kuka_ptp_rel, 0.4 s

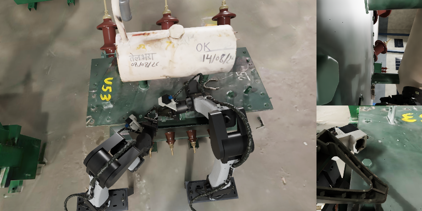R joints 6 114 63 -25 -68 -70, 344 -39 30, -1 93 -36, 100 -3 -9, 17. L joints -45 120 26 84 -23 -94, 345 -21 17, 92 -36 -15, 14 -5 99, 76. Camera 58 -22 803, 38 -2 -92, -10 -100 -1

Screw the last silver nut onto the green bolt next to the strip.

R: PTP_REL {A1 0.09, A2 -0.50, A3 -0.41, A4 0.63, A5 -0.18, A6 0.24}
R: GRIP(0.0)
L: PTP_REL {A1 -0.13, A2 0.07, A3 0.11, A4 -0.12, A5 -0.32, A6 -0.04}
L: GRIP(75.9)
